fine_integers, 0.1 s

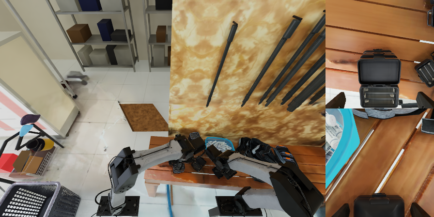R 186 -298 25, 21 -45 -87, -88 -48 3, 74. L 201 -15 122, 22 2 -97, 8 -100 0, 86. Camera -79 67 854, 67 1 -74, 0 -100 -2
18623,-29787,2533,24019,-14132,6077,7368,20118,-1524,12172,-31113,-1261,-3522,8637

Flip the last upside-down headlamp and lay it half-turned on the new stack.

18683,-29601,1942,24089,-14445,6281,7360,20112,-260,14673,-32508,-2440,-3322,8694
